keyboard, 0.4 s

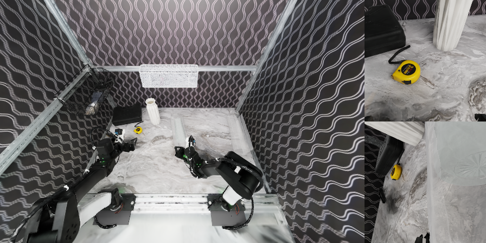R -38 723 352, -61 38 70, 59 81 7, 3. L -349 669 395, 20 40 89, 98 -5 -19, 94. Camera 800, 0 78 63, 100 0 0

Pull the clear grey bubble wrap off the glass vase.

R> a46 r3 s58 e4 x3 L> d1
